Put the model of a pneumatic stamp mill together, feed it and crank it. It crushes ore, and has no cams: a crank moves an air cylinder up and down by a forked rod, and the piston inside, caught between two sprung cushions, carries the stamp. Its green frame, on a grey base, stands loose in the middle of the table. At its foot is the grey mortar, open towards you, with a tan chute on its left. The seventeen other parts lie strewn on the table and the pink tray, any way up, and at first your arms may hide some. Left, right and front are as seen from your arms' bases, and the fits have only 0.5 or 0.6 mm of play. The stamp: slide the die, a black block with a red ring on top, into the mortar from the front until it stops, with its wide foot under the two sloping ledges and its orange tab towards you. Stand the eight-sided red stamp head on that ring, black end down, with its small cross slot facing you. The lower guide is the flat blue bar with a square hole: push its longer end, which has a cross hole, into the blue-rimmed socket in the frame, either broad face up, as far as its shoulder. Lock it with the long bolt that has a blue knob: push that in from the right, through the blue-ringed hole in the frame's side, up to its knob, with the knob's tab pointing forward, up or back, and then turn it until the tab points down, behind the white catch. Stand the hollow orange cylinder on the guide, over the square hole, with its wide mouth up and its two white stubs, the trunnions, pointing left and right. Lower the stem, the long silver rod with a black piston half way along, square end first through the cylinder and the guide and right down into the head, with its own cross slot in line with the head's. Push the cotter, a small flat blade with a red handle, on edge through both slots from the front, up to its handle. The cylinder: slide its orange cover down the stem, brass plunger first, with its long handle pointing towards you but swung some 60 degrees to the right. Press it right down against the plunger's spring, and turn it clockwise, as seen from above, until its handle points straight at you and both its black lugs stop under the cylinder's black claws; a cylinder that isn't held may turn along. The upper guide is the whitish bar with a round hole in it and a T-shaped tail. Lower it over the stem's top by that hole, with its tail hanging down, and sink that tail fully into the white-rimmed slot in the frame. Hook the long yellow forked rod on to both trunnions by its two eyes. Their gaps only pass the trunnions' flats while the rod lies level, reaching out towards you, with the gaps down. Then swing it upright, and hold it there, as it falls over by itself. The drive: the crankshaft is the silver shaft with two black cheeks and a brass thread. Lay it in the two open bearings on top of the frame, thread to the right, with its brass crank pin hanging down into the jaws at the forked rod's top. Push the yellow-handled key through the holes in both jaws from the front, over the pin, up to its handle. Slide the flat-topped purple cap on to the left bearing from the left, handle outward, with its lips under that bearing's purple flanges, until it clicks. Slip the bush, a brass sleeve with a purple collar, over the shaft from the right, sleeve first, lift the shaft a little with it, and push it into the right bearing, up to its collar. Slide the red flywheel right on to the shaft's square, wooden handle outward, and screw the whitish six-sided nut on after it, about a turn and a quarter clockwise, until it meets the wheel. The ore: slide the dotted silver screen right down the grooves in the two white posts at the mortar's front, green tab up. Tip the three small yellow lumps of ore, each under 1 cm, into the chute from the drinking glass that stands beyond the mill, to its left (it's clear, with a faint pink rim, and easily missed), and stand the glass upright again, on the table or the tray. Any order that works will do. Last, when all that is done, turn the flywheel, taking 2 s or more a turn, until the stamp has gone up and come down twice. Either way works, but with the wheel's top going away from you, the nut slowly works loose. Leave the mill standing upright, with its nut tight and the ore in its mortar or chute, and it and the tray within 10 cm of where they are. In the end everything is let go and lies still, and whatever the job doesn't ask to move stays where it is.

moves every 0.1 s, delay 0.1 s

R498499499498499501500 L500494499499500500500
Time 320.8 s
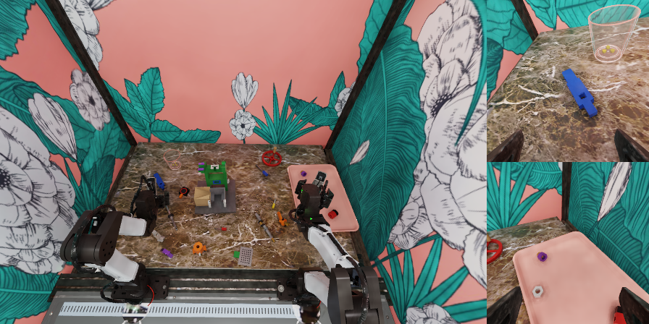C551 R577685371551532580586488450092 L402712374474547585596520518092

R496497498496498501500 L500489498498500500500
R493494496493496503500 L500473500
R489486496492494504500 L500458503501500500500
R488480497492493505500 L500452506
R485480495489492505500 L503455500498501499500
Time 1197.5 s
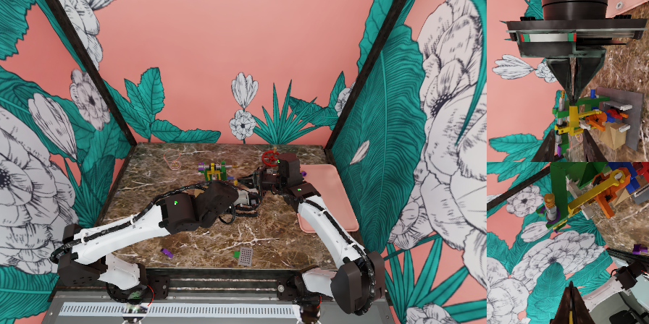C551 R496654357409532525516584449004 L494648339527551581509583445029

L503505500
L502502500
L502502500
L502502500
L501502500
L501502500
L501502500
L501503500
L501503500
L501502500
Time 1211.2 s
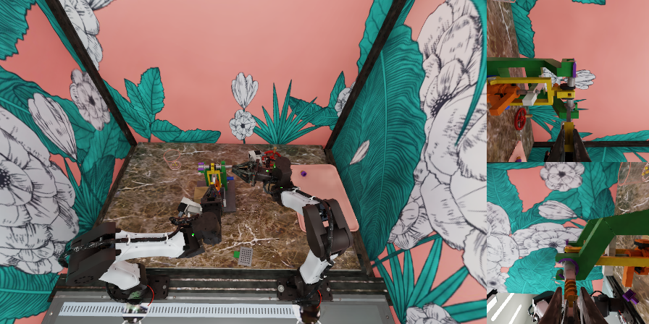C551 R490660373402499518500600504018 L471662348494498600501400498009

R495499508
R495499508
R495499508
R495499508
R495499508
R495500507
R497501504
R499501502
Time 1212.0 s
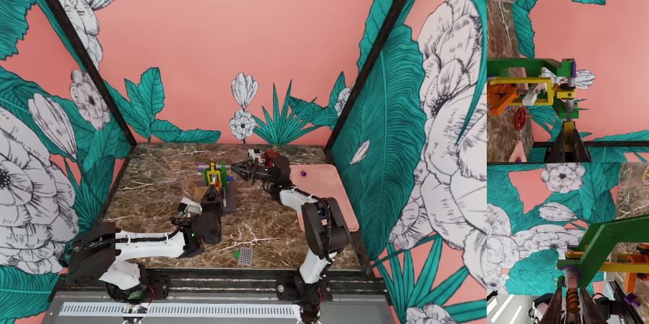C551 R489660375402499519499600503018 L471662348494498600501400498009

hold
hold
R500500501500500500492
R500500501500500500492
R500500500500500500489
R500501500500500500492
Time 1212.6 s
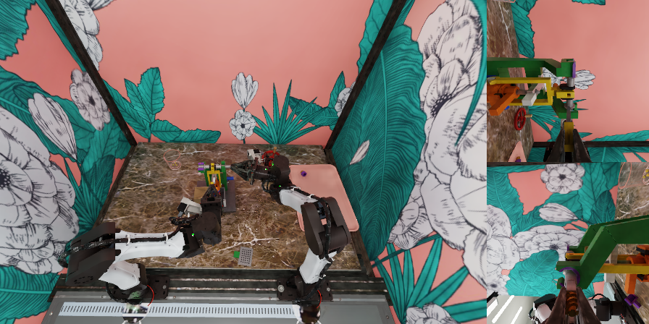C551 R489660375402499519499600503010 L471662348494498600500400498009

R500501500500500500492
R500501500500500500495
R500500500500500500495
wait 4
L500499503
L500499505500499500492
L500500508500498500492
L501501509
L502504509
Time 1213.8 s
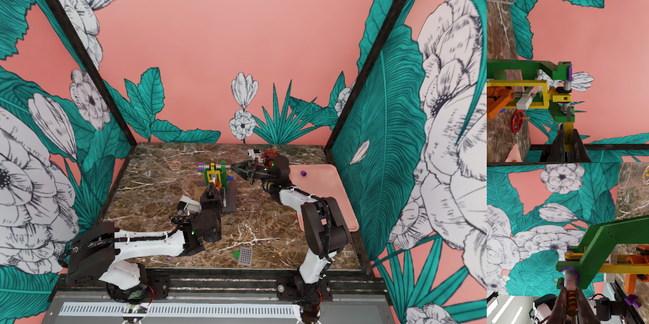C551 R489660375402499519499600503010 L470660350492498600499400498009

L504507510498499503492
L505509507498500503492
L506510508498500503492
L505512508498501503492
L505512507498501503492
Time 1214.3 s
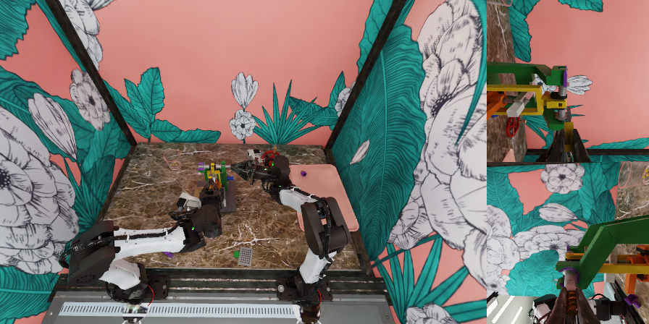C551 R489660375402499519499600503010 L470658352490498599498400498009

L506511507499501503492
L506510507499501503492
L506509506499501503492
L505507504
L506507502
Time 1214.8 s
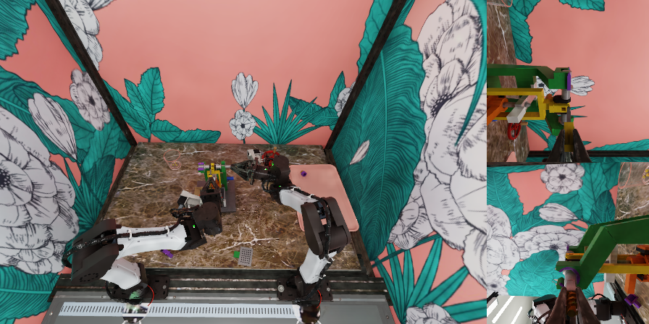C551 R489660375402499519499600503010 L470659355490498599499400498009

L505507502
L505507502
L505507502
L505508502
L505508502
L504507501
L503504501
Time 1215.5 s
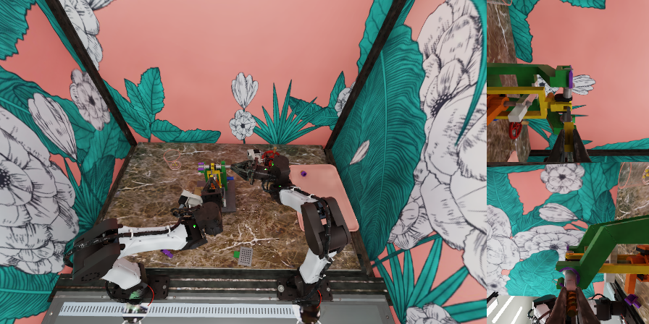C551 R489660375402499519499600503010 L470660355491499600500400499009

L503504501
L503504501
L503504501
L503504501
L503504501
L502504500
L501502500
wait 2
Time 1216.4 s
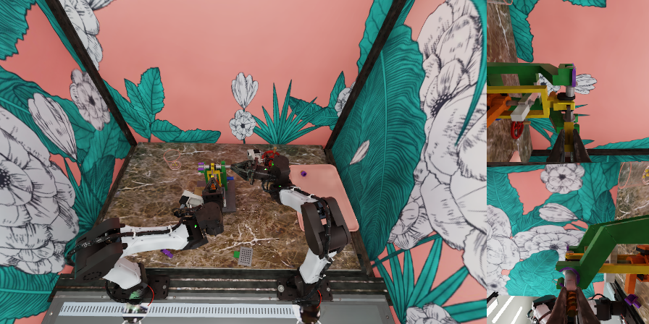C551 R489660375402499519499600503010 L471661355491499600501400499009

L500501500500501500492
L500501500500502500492
L500501500500503500492
hold
L498502499
L498502498
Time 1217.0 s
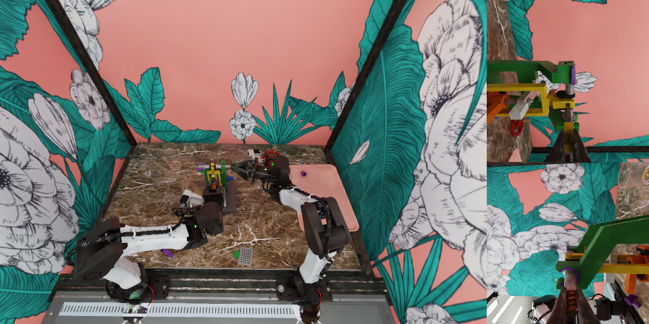C551 R489660375402499519499600503010 L472661355493499600501400499009

L498502498
L498502498
L498502498
L498502498
L498502498
L498501498
L497499499
L497498499
L498498499
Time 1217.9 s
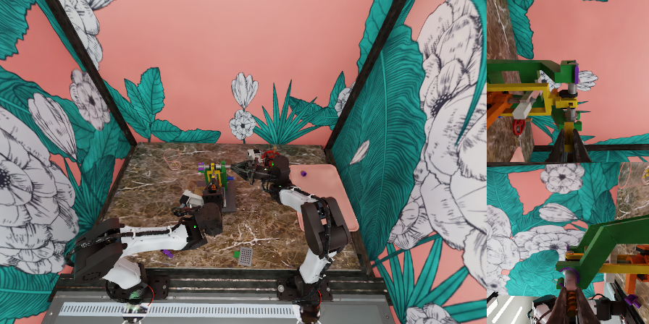C551 R489660375402499519499600503010 L472662355494499600502400499009

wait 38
L499500501
L499500503500499500492
L499500504
L499500506500498500492
L500500507
L501500507
L502500506
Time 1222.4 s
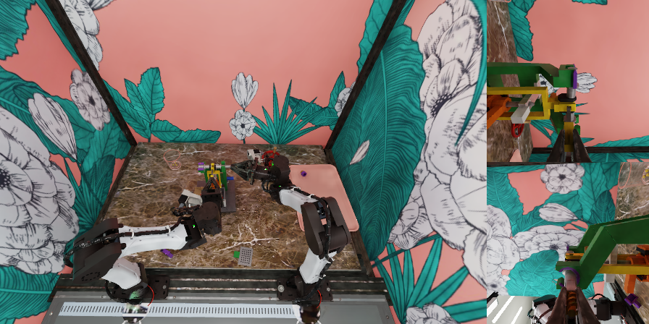C551 R489660375402499519499600503010 L470661356493499600501400499009

L502500506
L502500506
L502500506
L502500505
L501500503
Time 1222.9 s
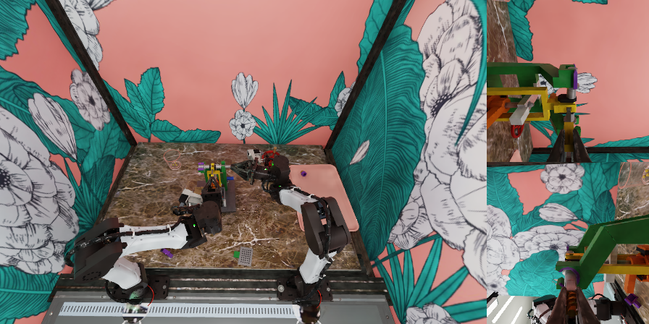C551 R489660375402499519499600503010 L471661357493499600501400499009

hold
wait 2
L500500503
L500500506
L500500506
L500500506500502499492
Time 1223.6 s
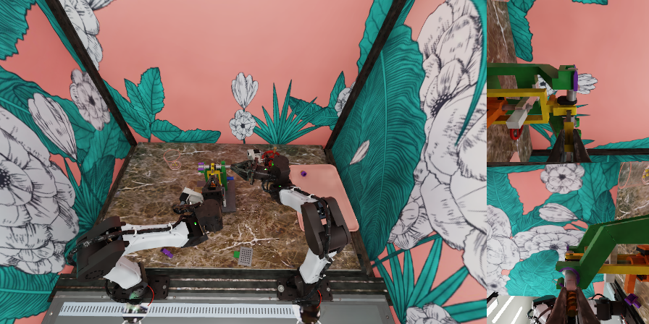C551 R489660375402499519499600503010 L471661358492499600501400499009

L500500507
L500500507
L500500507501502500492
L500500507501502500492
L500500505
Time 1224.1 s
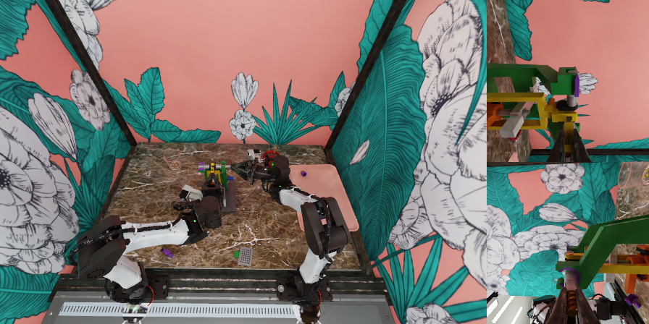C551 R489660375402499519499600503010 L470662361494499600500400499009

L500500502
hold
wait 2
L500500503
L500500506
L500500507
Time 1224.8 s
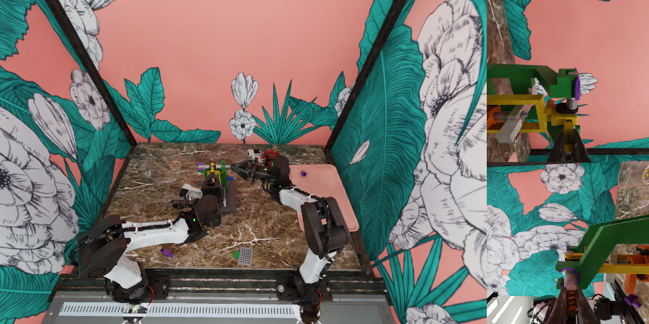C551 R489660375402499519499600503010 L470662362494498600500400498009

L500500507
L500500505
L500500504
L500500504
L500500504
L499500504
L499500504
L499500504
L499500504
L499500504
L499500504
L499500504
L499500504
L499500504
L499500504500501501492
L500500505
L500500506
L500499506
L500499506
L500499506
L500499506
L500499506
L500499506
L500499506
L500499506
L500500506
L500500506
L500499506
L500500506
L500499506
L500500506
L500500504500501501516
L500500502500500500516
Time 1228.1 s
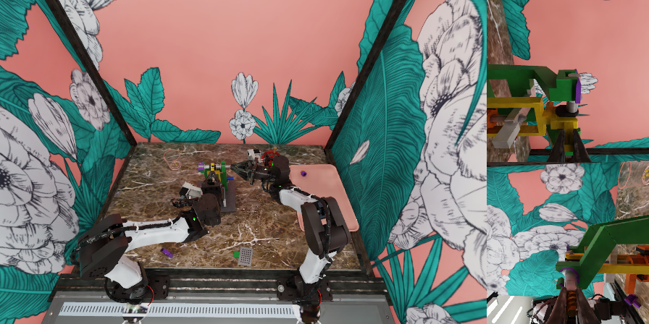C551 R489660375402499519499600503010 L470662363495498600500400498010

L500500502500500500513
L505498497
L506498497
L506498497
L506498497
L507498496
L507498496
L506498497
L506498497
L506498497
L505498497
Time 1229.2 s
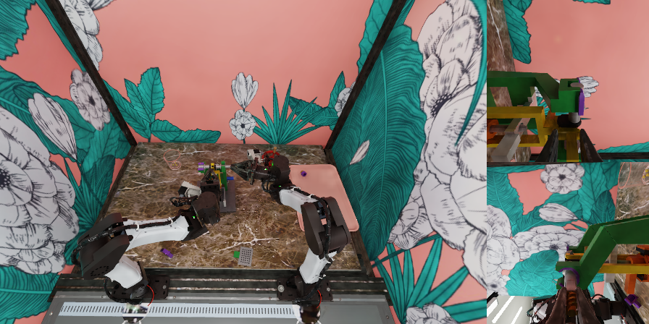C551 R489660375402499519499600503010 L468662365493498600501400498023

L503498498
hold
hold
hold
R500500500500500500514
R500500500500500500513
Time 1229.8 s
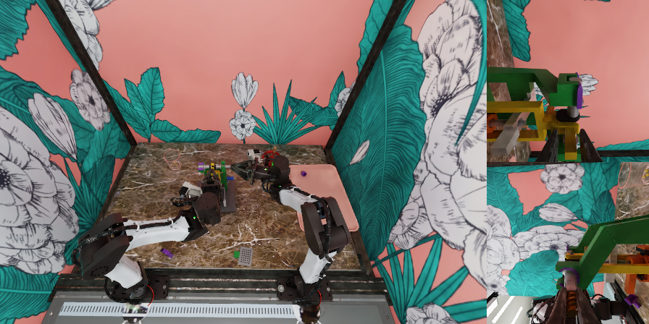C551 R489660375402499519499600503011 L469662364494498600501400498023

R500500500500500500510
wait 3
R506500499 L500499495
R512501498 L500500491
R520501496 L500500484
R525502493 L498500481
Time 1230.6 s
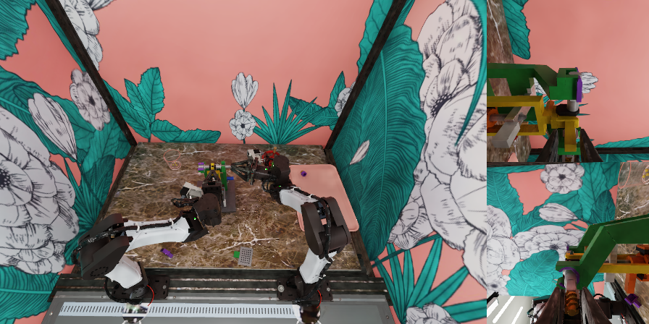C551 R490660375402499519499600502022 L471662363496498600500400498023

R525502491 L494500481
R521498489 L490501484
R516495488502498500500 L489502487500497501500
R514496488 L489502489500497501500
R513497489 L489502490500497501500
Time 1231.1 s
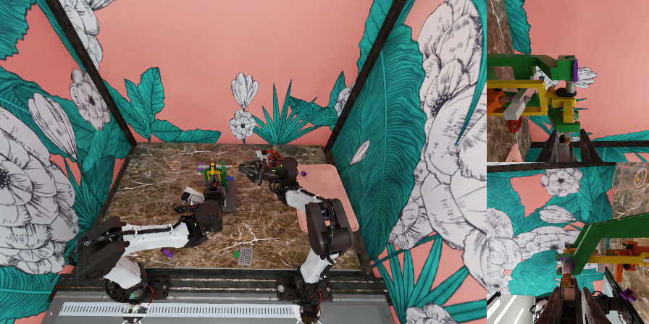C551 R497662375402499520499600501022 L473661357497498600500400498023

R512498490 L490501491500497500500
R512498491 L490501491
R512498491 L490502491
R510498491 L490502493
R507498491 L489503495
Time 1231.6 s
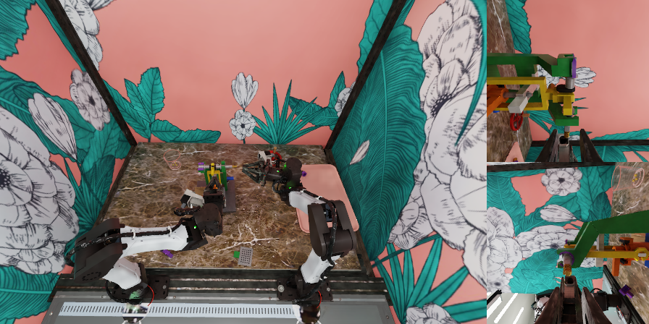C551 R501661375402499520499600501022 L473661355497498600500400498023

R505498492 L489502496
R504498492 L490502497
R504498493 L490502497
R504498493 L491502497
R504498493 L491502497
R504498493 L491502497
R504498493 L491502497
R504498493 L491502497
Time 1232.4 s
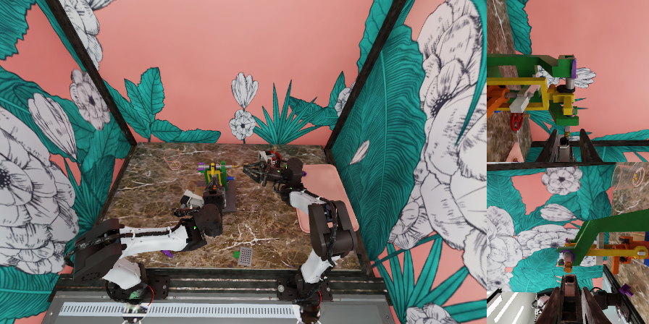C551 R501661374402499519499600502022 L473661354497498600500400498023

R503498494 L492502497
R502499497 L495501498
L497500499
hold
hold
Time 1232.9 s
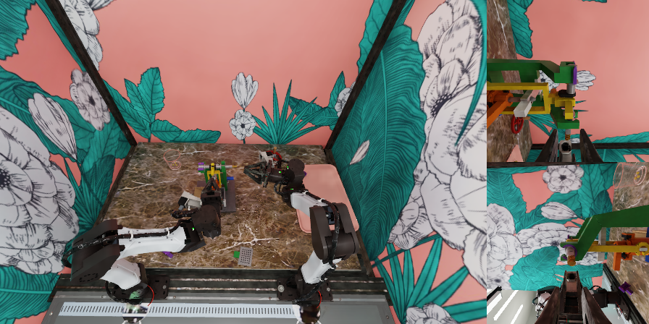C551 R502660372402499519499600503022 L471661354495498600500400498023

hold
hold
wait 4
R500500500500500500515 L498503502499501503500
R500500500500500500515 L495507503497502506500
R500501500500500500508 L487508502495505511500
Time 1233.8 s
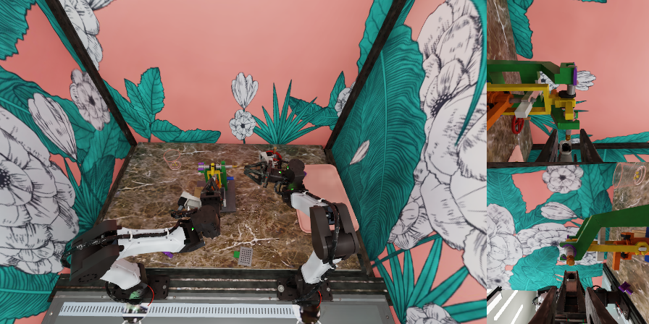C551 R502661372402499519499600503032 L470662353495498600501400498023

L483509500493509515500
R496500498500501499500 L477510499491512519500
R491500496499503498500 L477512499489514522500
R484497483502504496500 L479516498487515525500
R479495473505506495500 L481520498486516527500
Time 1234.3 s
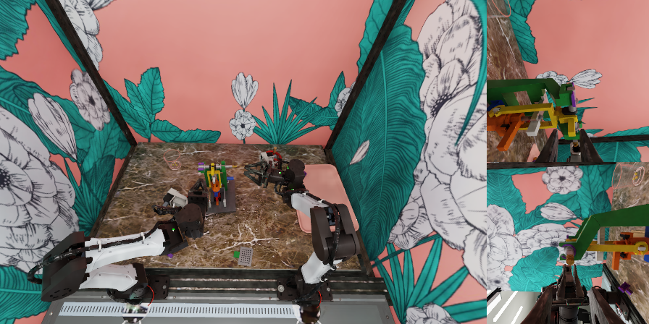C551 R502660372402500520500600503036 L460660353503504600515401503023

R482497476505504495500 L491522498488514522500
R484502476507505493500 L492523498488513521500
R485509477507507491500 L492523497488513520500
R484513472507507490500 L489520497489512518500
R482512467510506487500 L486513497490512517500
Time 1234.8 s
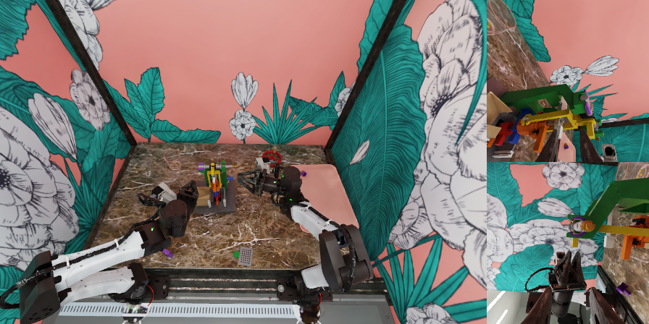C551 R495658358403503524506599512036 L452662352514516598537408510023

R484513468512506485500 L487510497490513517500
R485517471511506484500 L489508497491513516500
R479512477513504483500 L488507496491514517500
R472506484514503483500 L487505496491515518500
R474502492512503485500 L490501497492513515500
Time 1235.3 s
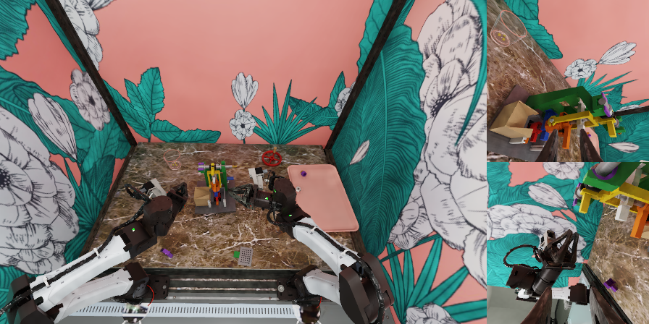C551 R487658343404512527520594528036 L444665352520529594554417514023

R471503498511501485500 L492498497493513513500
R468510503510499484500 L493499496493513513500
R462519503508497482500 L490499496493513513500
R459523499508495480500 L488498496493513514500
R458521495509494481500 L488496496494514514500
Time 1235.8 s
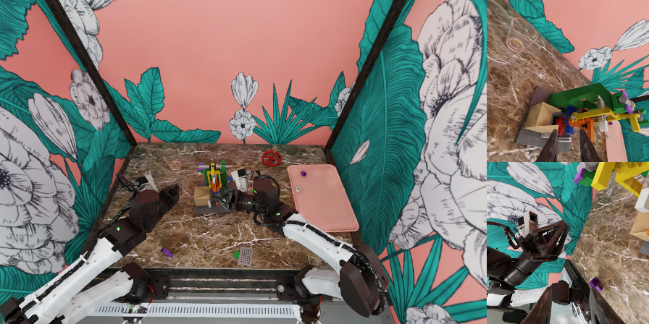C551 R473662339407527525535585539036 L437666351523541588569430515023

R460515493511494483500 L489496496494514514500
R461514491512493484500 L489498496494514514500
R461516489512492484500 L489498496493515514500
R463515489511492484500 L490498497494514513500
R464517485512491484500 L489498497493514514500
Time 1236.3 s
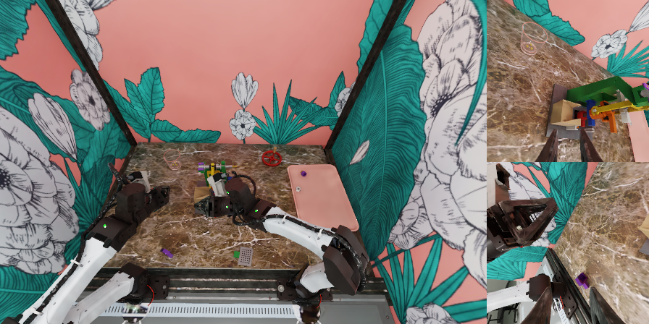C551 R457670334412543519546572552036 L429667351524553582582444512023

R465519482512490484500 L489499497493515514500
R469519482511491485500 L489498498494514513500
R470520480512490485500 L487500498493514514500
R471522478512490484500 L487501497493515515500
R473519480511490486500 L487499498494514513500
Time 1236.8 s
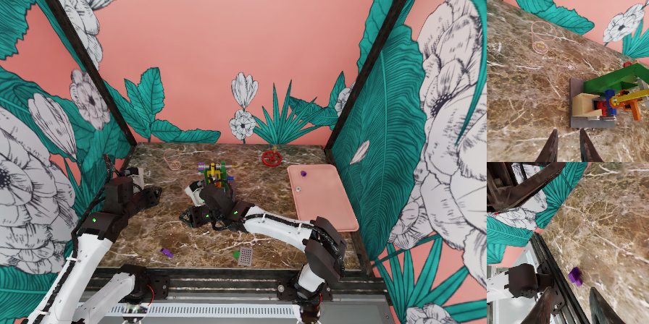C551 R444677326418556514550556566036 L422668350522564574592461506023

R475523477512490485500 L486500498493514513500
R478527476513490484500 L484500497493514514500
R482525478512491485500 L487499498494513512500
R484528477513491483500 L486500497493513513500
R487531477515492482500 L484500496493514514500
